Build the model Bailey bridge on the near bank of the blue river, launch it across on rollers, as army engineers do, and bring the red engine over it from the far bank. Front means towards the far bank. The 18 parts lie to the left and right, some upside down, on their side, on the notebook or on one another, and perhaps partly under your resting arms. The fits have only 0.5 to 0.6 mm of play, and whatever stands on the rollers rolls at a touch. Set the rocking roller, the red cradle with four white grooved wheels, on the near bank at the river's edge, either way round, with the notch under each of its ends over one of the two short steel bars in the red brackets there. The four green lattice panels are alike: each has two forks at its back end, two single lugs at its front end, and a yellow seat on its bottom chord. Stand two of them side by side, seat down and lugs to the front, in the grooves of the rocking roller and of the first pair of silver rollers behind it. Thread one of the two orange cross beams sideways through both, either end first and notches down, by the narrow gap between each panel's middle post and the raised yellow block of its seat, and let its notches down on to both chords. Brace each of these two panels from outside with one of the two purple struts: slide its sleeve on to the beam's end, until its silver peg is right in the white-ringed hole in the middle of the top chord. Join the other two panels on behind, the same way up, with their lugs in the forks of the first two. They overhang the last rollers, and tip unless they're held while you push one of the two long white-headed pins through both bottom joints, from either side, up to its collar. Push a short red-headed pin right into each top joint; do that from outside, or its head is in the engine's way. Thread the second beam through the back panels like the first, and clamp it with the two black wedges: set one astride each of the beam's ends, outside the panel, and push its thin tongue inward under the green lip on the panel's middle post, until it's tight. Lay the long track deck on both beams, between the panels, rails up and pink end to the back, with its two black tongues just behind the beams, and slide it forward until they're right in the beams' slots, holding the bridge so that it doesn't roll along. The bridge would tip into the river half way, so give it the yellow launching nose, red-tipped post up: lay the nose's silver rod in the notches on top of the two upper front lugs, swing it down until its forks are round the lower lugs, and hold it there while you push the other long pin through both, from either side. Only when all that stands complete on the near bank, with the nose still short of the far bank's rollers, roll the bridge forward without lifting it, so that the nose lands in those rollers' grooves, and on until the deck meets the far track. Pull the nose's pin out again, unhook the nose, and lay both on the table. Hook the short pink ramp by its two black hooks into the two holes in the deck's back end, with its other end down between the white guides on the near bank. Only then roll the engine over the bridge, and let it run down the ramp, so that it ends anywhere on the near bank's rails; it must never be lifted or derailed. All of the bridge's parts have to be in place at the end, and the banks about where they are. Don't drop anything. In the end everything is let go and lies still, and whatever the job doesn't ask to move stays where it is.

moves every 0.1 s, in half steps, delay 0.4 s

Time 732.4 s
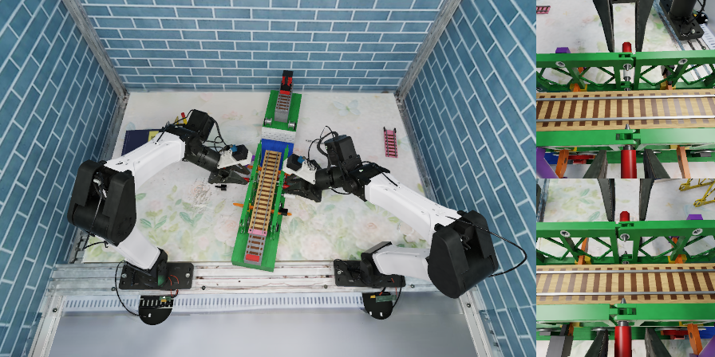C560 R518684347421559513517501598030 L491683352581556485481501402030

R531482486496498498500 L466478498
R538470483 L456466501500500503500
R539450484 L448458511501490504507
R535440483496496501500 L448458514502482506507
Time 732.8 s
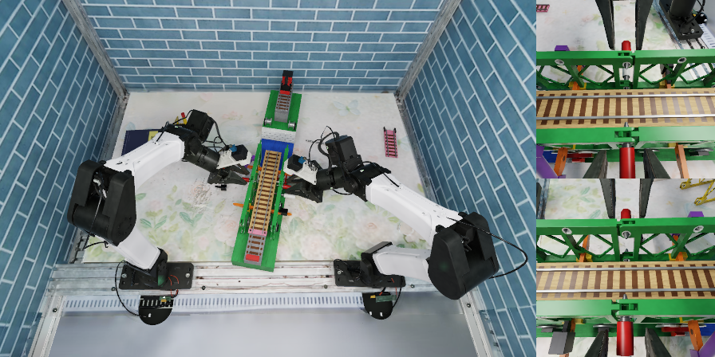C560 R519684347421560513518501598030 L490683352581557485482500402030

R520428483496494501500 L448462511499470508500
R507424483493494501500 L450460509499460511500
R489422488493496501500 L450464512498452513500
R479424494494498500500 L449476515495448512500
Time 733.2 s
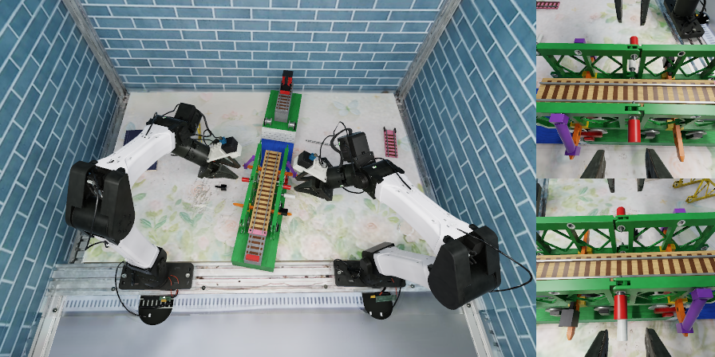C560 R526678347422560515520500598030 L483679355581557489486500401035

R480454496492498499500 L461494513494460511500
R466470503489500496500 L460496519494458508500
R454478514489504496500 L459494523495454507500
R458480516492504497500 L463494519497460505500
